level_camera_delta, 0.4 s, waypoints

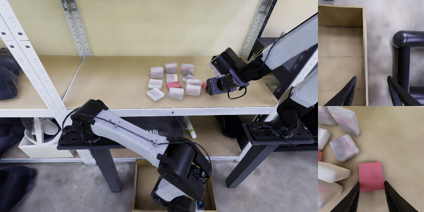R 247 462 562, -12 77 63, 97 -4 23, 53. L 119 843 174, 40 91 -5, -3 -4 -100, 68. Camera 961, 2 72 70, 100 -2 0

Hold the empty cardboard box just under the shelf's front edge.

R486498512502495504483 L466556518506500524452
